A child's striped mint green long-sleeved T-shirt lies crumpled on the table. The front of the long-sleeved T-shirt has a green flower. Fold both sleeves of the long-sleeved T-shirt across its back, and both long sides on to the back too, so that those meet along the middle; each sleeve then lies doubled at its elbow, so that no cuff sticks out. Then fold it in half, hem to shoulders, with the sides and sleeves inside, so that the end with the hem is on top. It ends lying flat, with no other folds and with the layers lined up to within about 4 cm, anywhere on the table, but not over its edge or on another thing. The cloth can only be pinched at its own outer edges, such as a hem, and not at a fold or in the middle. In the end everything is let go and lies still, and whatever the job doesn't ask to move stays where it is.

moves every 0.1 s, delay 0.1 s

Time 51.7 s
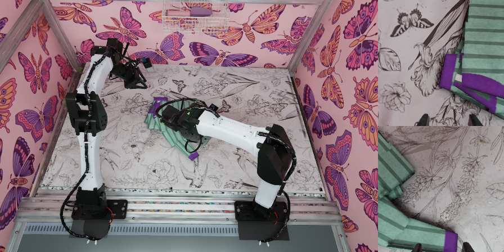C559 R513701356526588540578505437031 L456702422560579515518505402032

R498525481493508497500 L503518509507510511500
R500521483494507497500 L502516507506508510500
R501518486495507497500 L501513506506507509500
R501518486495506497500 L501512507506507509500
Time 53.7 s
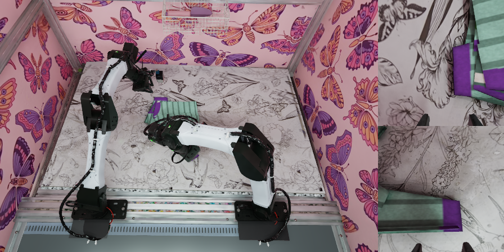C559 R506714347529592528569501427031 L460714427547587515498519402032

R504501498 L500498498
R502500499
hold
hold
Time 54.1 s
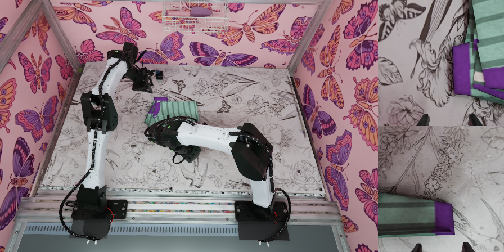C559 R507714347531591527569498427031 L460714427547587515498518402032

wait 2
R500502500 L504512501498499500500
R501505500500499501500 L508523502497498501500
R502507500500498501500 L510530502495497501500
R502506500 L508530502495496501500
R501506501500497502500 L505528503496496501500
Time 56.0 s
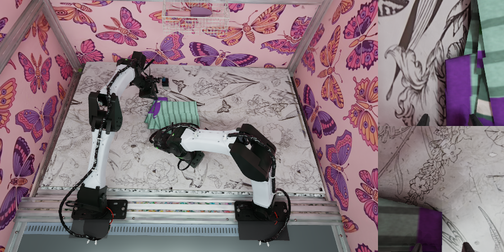C559 R510722345530592526574495433031 L464727427545588512499513401032

R498494504502499504500 L500509502
R499494504502500504500 L499508502
R499495503501500503500 L499507501
R500497502 L499505501
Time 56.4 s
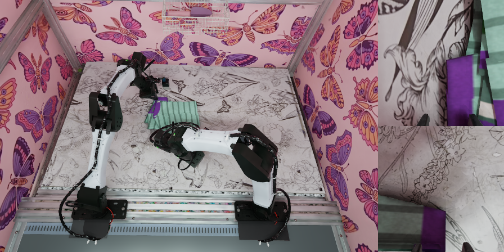C559 R510721345527592528574498433031 L464728427545588512500513401032

L499503500
hold
hold
hold
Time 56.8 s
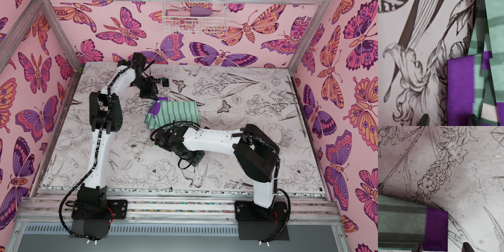C559 R509721346526592528574499433031 L465729428545588512501513401032

hold
L499501498
hold
hold
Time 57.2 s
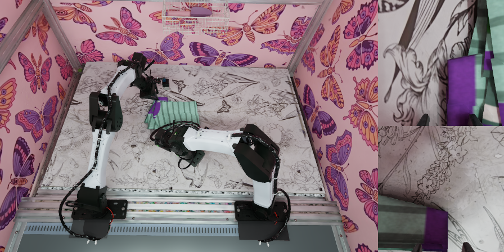C559 R509721346526592528574499433031 L465729428545588512501513401032

hold
hold
hold
hold
R501503501 L499500500
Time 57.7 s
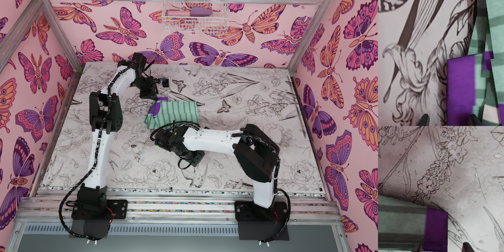C559 R509721346526592528574499433031 L465729427545588512501513401032

R502506502 L499501500
R502506502
R500507503 L499502500
R499508503
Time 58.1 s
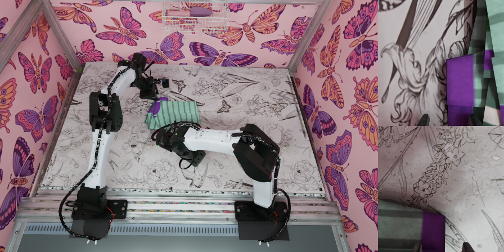C559 R511722346527592527574498433031 L465730427545588512501513401032

R499507503
R499506502
R498504501
R498503501
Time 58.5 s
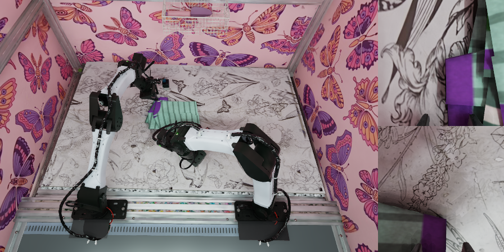C559 R511723346527592528574499433031 L465730427545588512501513401032

R498503500
R499503500
R499503500
R500503500
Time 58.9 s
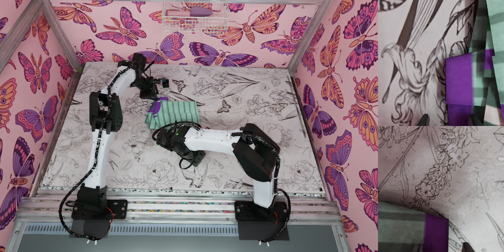C559 R510723347526592528574500433031 L465730427545588512501513401032

R500503500
R500502500
hold
hold
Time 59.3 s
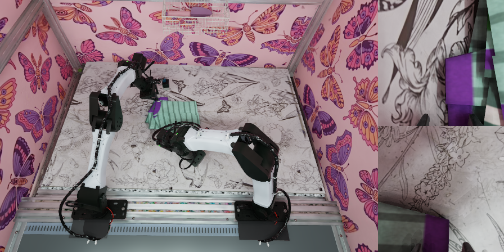C559 R510724347527592528574499433031 L465730427545588512501513401032

hold
hold
R500499500501500500469 L500501499500500500469
R500499500501500500469 L500501499500500500469
R500499500501500500487 L500500500500500500488
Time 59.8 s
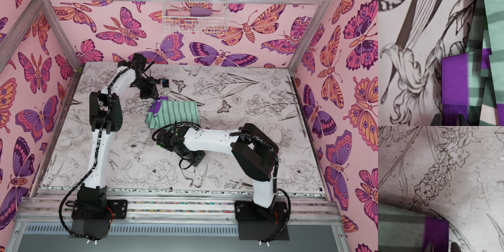C559 R510724347527592528574499433012 L465730427545588512501513401012

R501499501500500500489 L499497501501500500490
R501499501500500500489 L499497501501500501490
R500499501500500500489 L499497501501500501490
R500500500 L499498500
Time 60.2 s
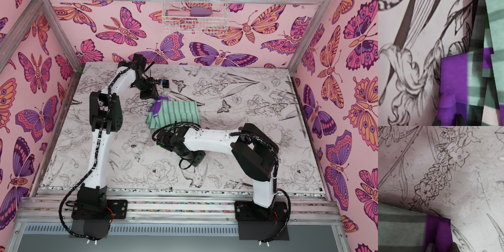C559 R510724347527592528574499433011 L465731427546588512501513401011

L499498501
L499497501
L499497501
L500497501
L500497501
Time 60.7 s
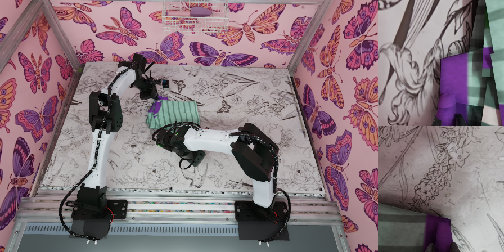C559 R510724347527592528574499433011 L464731427545589512501513401011

L500498500
L500498500
L501498500
L501498501
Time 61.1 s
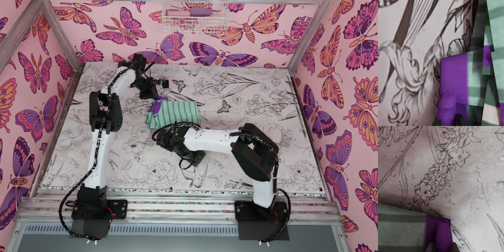C559 R510724347527592528574499433011 L464731427544589512501513401011

L501498501
L501498501
L501498501
L501498501
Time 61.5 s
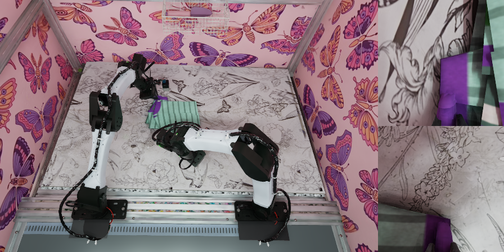C559 R510724347526592528574499433011 L464731427544589512501513401011

L500498501
L501498501
L501498501
hold
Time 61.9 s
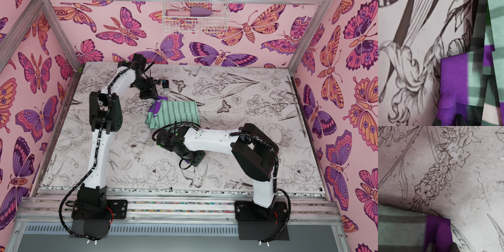C559 R510724347527592528574499433011 L464731427544589512501513401011

hold
hold
hold
hold
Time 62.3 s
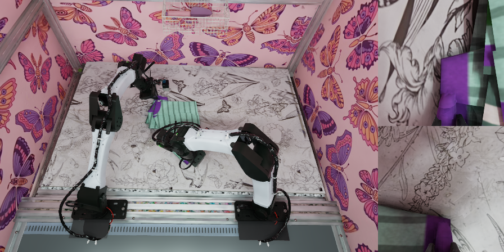C559 R510724347527592528574499433011 L464730427544589512501513401011

hold
hold
hold
hold
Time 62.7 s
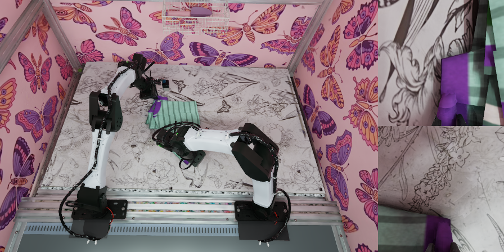C559 R510724347527592528574499433011 L464730427544589512501513401011

hold
hold
hold
hold
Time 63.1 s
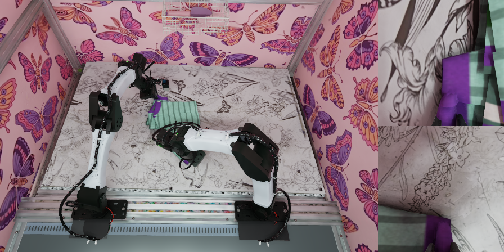C559 R510724347527592528574499433011 L464730427544589512501513401011

hold
R510493499500496500490 L497499495500492499490
R521487498501492500490 L494498490500485499490
R530482499501488501490 L491496485500478499490
R531478504502487502490 L490494490502475500490
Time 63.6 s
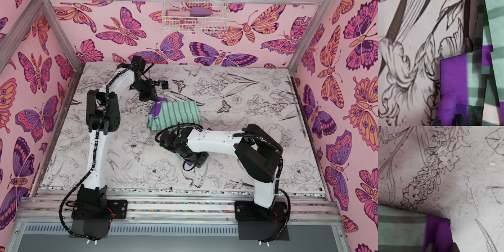C559 R517723345526592528578497437011 L463731422543589513510509401011

R529482509502486502490 L491494495504473500490
R529489511502486501490 L493493497505472500490
R530494512501485500490 L496493495505471500490
R530496514501485500490 L499493493505471500490
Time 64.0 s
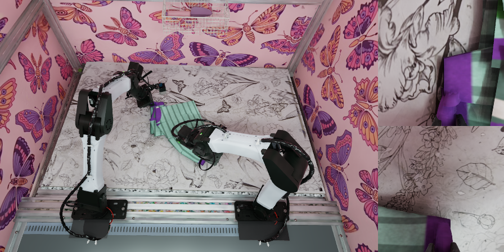C559 R528719346522593530584498446011 L459730416538590522533509406011

R528496516502485501490 L500493492505471500490
R526497517502485502490 L500493491505471500490
R524498518501486502490 L500494491505470500490
R522499520501486503490 L500494489505469500490
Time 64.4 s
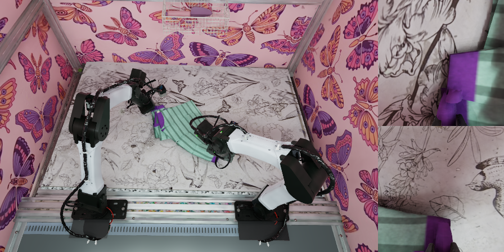C559 R541719350520592533589497455011 L460730409529591531555511417011

R519500521501487503490 L501495489505471500490
R515500519501487503490 L502495491505473500490
R509499517501488503490 L501496494505477499490
R501497513502490503490 L499496499504482499490
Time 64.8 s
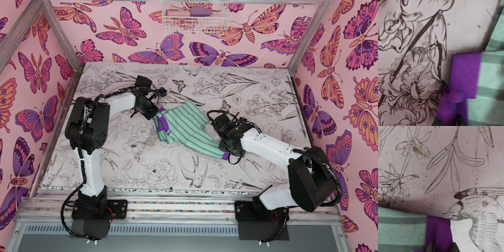C559 R550720354518593532592496462011 L462730404520591537572512432011

R499497512502492504490 L498496499504485499490
R499497511502494504490 L499497499504487500490
R502497511502495504490 L499497496504488500490
R501497511503495504490 L500497496504489500490
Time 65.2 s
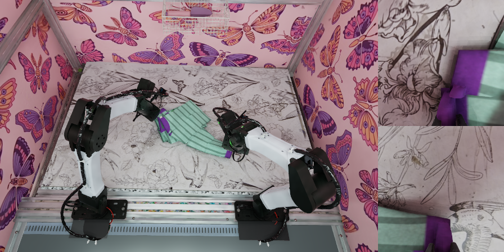C559 R553720356516593532594496467011 L462730402516590540579512440011

R501497510503496504490 L500497496504489500490
R500497511503496504490 L499497497503490500490
R500497511503496504490 L500497497503490500490
R498496510503496504490 L499498498503492500490
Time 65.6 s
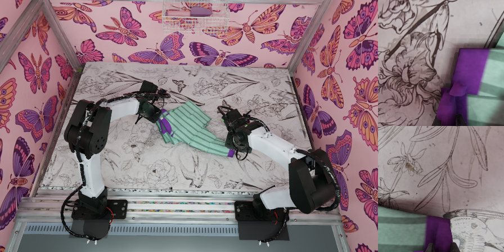C559 R555721357515593533595496469011 L463729401513590541583513445011

R496496508503497504490 L498498498503494500490
R494496507503498504490 L497497500503495500490
R494496506503499504490 L497497501503496500490
R494496506503499504490 L498497501503497500490
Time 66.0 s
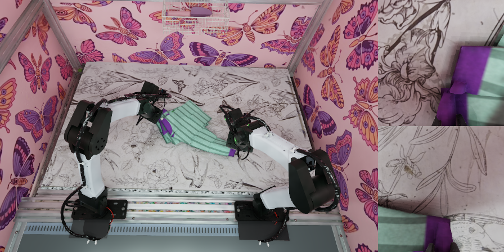C559 R555721358514594533595496471011 L463730400512590541585513448011

R494496506503499504490 L498497501503497500490
R495496506503499503490 L498498501503498500490
R497497504 L500498502
R498498503 L500498502
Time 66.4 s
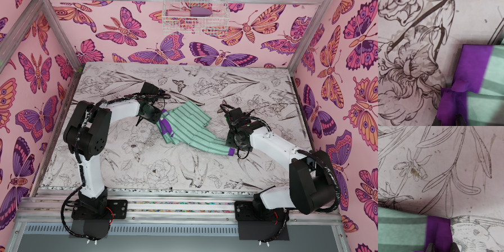C559 R554720359511593535596499471011 L462729400511590543586514451011

L501498502
L500499502
L500499501
hold
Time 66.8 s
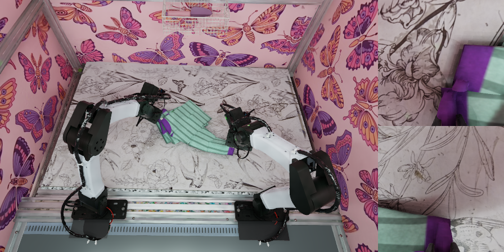C559 R554720359511593535596500472011 L462729400511589544586514451011

hold
hold
hold
hold
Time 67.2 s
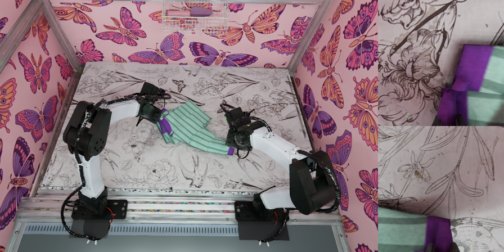C559 R554720359511593535596500472011 L462729400511589544586514451011

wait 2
R497503493505503498490
R494506486511507496490
R494509482515510494490
R496509486518512494490
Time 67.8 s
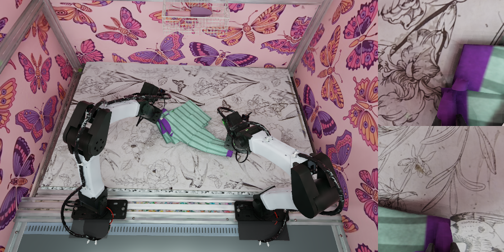C559 R551722355513591540596499471011 L462729400511589544586514451011

R502504496515512496490
R504504503516511496490
R505504507516510496490
R504506505516507495490
